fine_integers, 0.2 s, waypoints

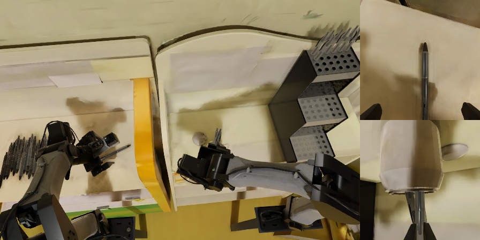R 240 -84 102, 77 -23 -60, 33 94 5, 9. L 257 302 53, 34 -41 -85, -89 -42 -16, 92. Camera -37 50 876, 44 -2 -90, -7 -100 -1
24026,-8397,10199,4021,21787,-1276,938,25671,30211,5282,23915,-16020,8013,9152

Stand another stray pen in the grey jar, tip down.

23793,-8346,8907,3678,21612,-1736,0,25587,30197,5214,23988,-16011,7950,9200
